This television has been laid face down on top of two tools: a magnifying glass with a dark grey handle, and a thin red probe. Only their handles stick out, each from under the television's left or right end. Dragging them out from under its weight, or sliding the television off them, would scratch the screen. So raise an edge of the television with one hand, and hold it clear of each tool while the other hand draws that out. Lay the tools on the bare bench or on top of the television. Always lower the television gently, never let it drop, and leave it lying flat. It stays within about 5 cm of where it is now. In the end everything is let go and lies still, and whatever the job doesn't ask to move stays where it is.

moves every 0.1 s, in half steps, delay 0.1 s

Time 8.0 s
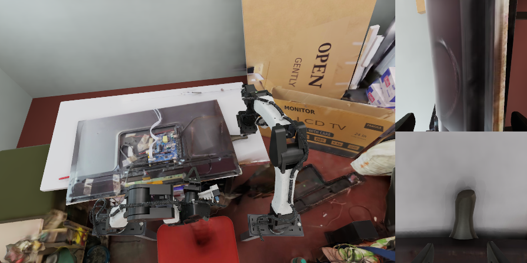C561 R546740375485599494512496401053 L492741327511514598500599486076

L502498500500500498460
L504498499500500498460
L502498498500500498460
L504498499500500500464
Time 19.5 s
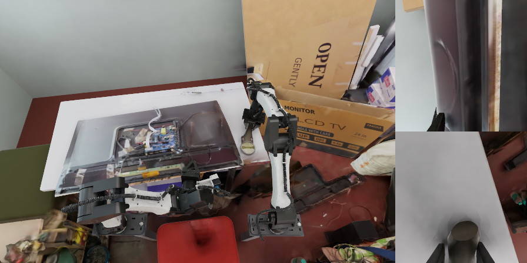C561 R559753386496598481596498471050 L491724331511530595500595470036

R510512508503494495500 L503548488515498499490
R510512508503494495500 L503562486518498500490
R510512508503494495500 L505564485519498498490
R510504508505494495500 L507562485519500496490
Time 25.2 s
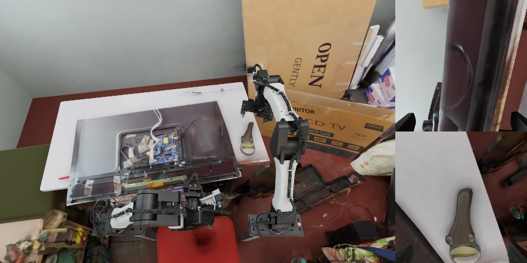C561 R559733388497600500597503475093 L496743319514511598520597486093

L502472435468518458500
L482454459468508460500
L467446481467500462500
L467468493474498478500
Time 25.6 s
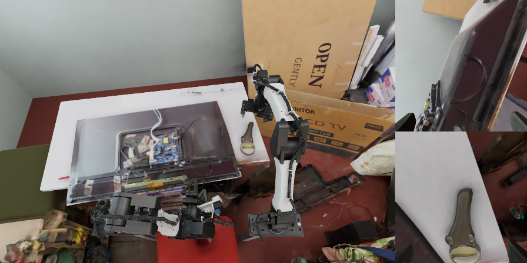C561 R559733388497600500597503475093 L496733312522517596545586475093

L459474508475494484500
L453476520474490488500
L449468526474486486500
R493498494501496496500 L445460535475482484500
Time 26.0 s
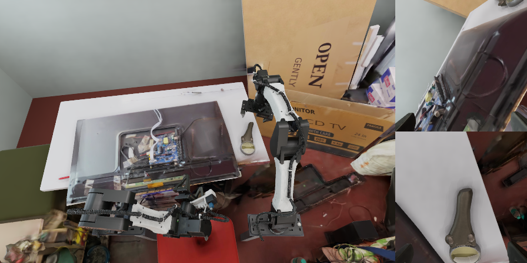C561 R559733388497600500597503475093 L490725315519522596557577471093

R484496488502492492500 L440464538474482486500
R481492484502490490500 L434468541474482488500
R478490489504492493500 L449482528477488495500
R474486486504488491500 L451484526477488495500
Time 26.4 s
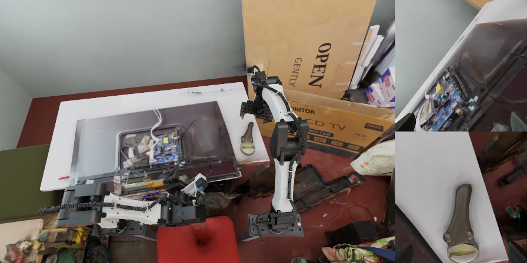C561 R558733385500600499598500478093 L482716322510527596570567474093

R472488479505486487500 L447484527477488495500
R467488472506484483500 L435474535475484491500
R470488479505486487500 L449478526480488489500
R467486481509484486500 L452480524478490489500
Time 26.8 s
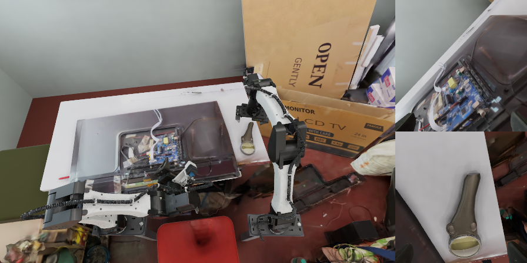C561 R553731380507600501599493486093 L473711328502532595577560478093

R469488475510482484500 L447484525475488491500
R463488463509480479500 L435476533474484488500
R466488476509484486500 L453480520478490489500
R464486476512482484500 L451484516478492489500
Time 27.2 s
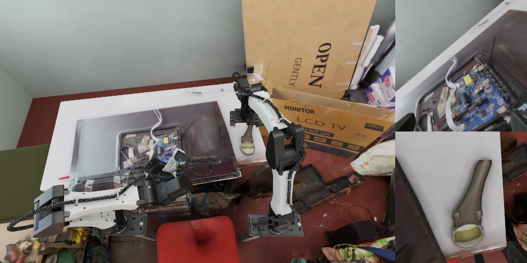C561 R547729374514599504599486496093 L464705334494537593583553484093

R466488470512480482500 L447488517474490488500
R460488460513478480500 L433480524473484484500
R447484454516472481500 L431474524474484480500
R445484451518472481500 L430480520474484478500
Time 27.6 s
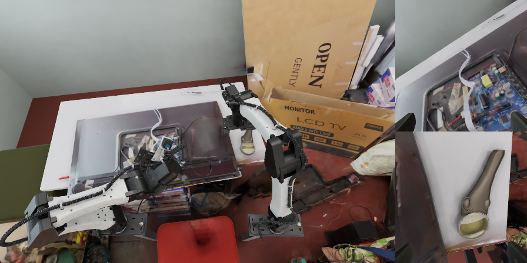C561 R540728367521597511597478508093 L453700339486544589589545492093

R451484454518474481500 L435488515474486480500
R453486455520476482500 L438492513474488480500
R451490452522476484500 L440492511472488478500
R453492451522478484500 L443494508474488478500
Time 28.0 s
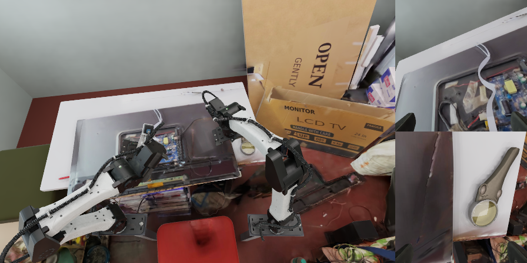C561 R531726357526594523592469524093 L440696344478552583594535503093

R451490450523478489500 L446494505475490476500
R451490452524478491500 L449498501475490476500
R455492453524480491500 L451500500475490476500
R451492450524480493500 L453502500475490474500
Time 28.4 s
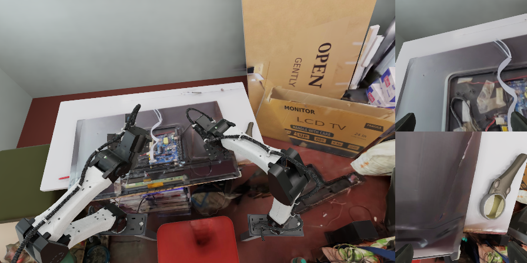C561 R523725346526590535584461537093 L428693347471560575595526516093

R450496448526480495500 L453508500475488472500
R455496451525482497500 L459514499475490474500
R456498449525480499500 L460518495475490472460
R454500449527478500500 L460518495476490470460
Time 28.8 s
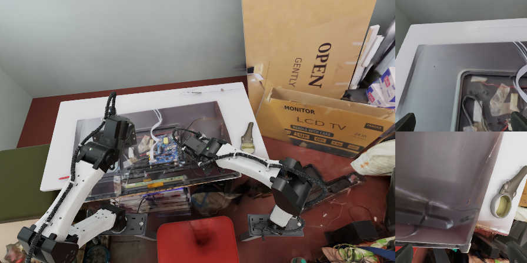C561 R515725336522585547576454547093 L416692349468567566594518528076

R456500456524480501500 L466516495480490471465
R455504453526478504500 L466518497480488469485
R453506453528476504500 L462520494481486465492
R458506460525480506500 L468518495483488468500
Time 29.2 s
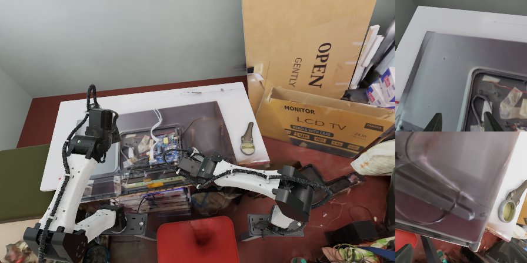C561 R509727326514580558566448555093 L405693349466575557591511541040

R452510459525478506500 L467522493483486466500
R450514458527476508500 L465526492484482462500
R460512469523480507500 L474524490487486466500
R454516467525476508500 L472530488487484464500
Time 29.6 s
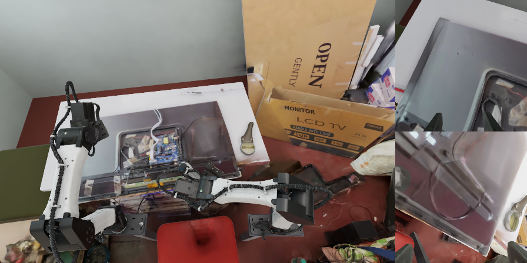C561 R503730316504575566556443561093 L394695349466582546584504554040

R449518470527472506500 L468532487488482461500
R458516478526478504500 L474528490489484465500
R451524479528474502500 L472534488490482463500
R450534487531474499500 L474538486490480461500
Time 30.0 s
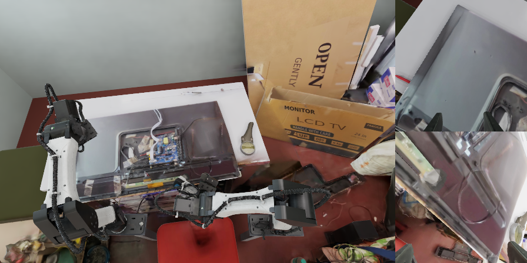C561 R497732311492568573549439562093 L385699347469587538576499565040

R459538491528478496500 L478532487491484465500
R457542493530476492500 L475538484492480463500
R451540498534474493500 L475542482492480461500
R457536499532478495500 L479536485494482464500
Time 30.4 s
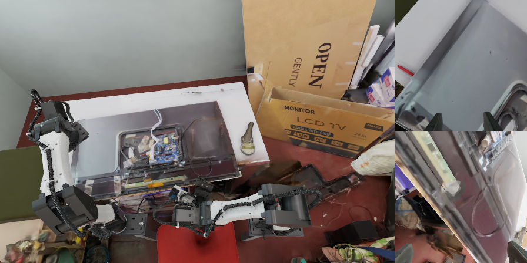C561 R492738309483559579538430561093 L376705344474592529565495576040

R456538503535478491500 L477542483494478464500
R451534508537478492500 L477544483494478462500
R457530509534482493500 L481540484496480464500
R458528513537484492500 L478544481496476462500
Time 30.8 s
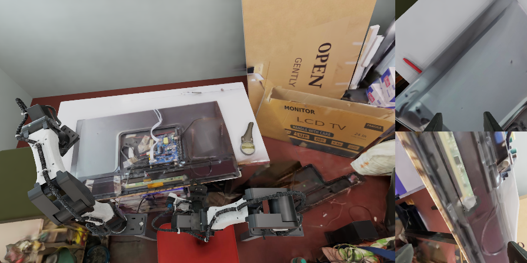C561 R488744310477549584526420554093 L366711341479595521552493585040

R455520519539484490500 L478548477494474460500
R459516518535488491500 L486540481498478463500
R464512523537492490500 L484546478496476462500
R465508531539494490500 L485548476496474460500
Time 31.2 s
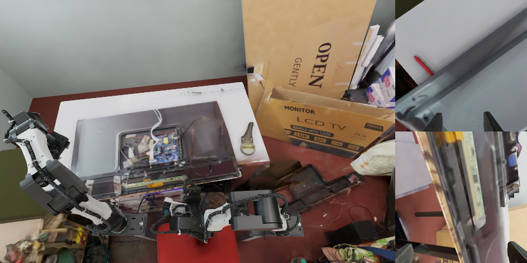C561 R482747312472538588516411543093 L358718337486598514539492592040

R471508529535496491500 L490540481498476463500
R476506536535500489500 L489546475498472461500
R475500540535504489500 L491550474497470458500
R480500535530504492500 L498540479498474463500
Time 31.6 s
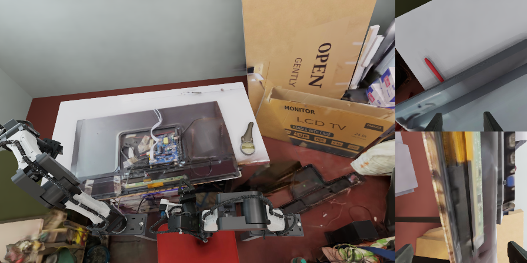C561 R478748316470526592507405529093 L350725332494599509523493597040

R478498534528506492500 L497544477498470461500
R474488533525506497500 L505542477499470459500
R475490529523506499500 L506536481500472461500
R480492526518508500500 L513536480498472461500
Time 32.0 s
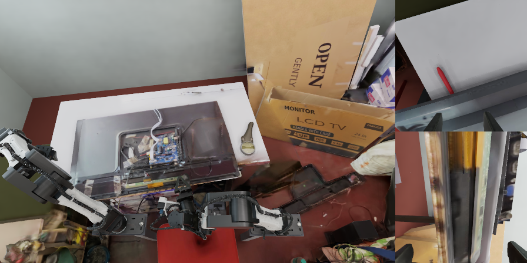C561 R476748320472517594499401517093 L344732328502600505508495600040

R483494523516506501500 L520530484500474461500
R484496519514506503500 L523524487502476464500
R488500518511506505500 L525522487502478464500
R491504514507506506500 L532514493503482468500
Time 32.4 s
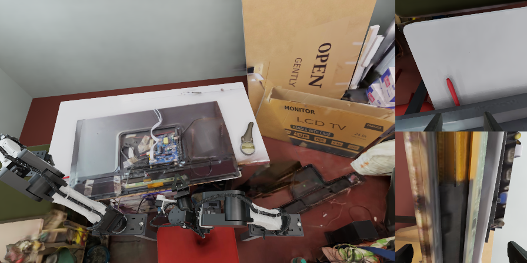C561 R475746322473511596497401510093 L341736325508600503496497600040

R491506512505506507500 L534512495503482468500
R494508511503506507500 L536512496503482466500
R494510509503504507500 L534514495501480466500
R496514509501504506500 L534516493502478464500
